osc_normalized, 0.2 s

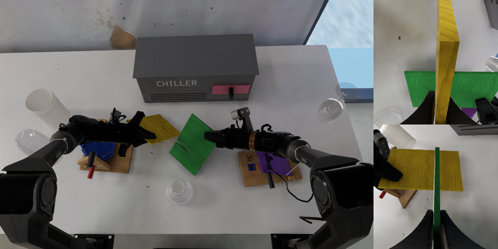R 328 -58 123, 30 87 -38, 51 -49 -71, 5. L 329 128 113, 17 -75 -64, 51 -49 71, 5. Camera 6 -18 852, 44 4 -90, 1 -100 -4

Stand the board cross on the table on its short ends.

[0.017, 0.025, -0.007, 0.000, -0.008, -0.010, 1.00, -0.024, -0.023, -0.011, 0.000, 0.003, 0.008, 1.00]
